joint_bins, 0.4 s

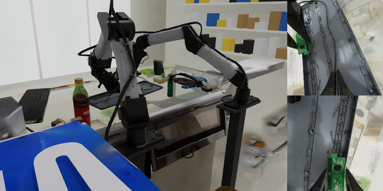R joints 31 146 133 -53 -10 -77, 488 21 52, 25 36 -90, 89 28 36, 27. L joints -12 115 69 -16 41 84, 410 107 49, 21 -71 -67, -91 11 -41, 3. Camera -574 734 425, 74 -59 -33, -62 -78 0

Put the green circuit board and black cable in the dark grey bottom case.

128 129 130 127 128 129 67 128 128 128 129 129 128 0
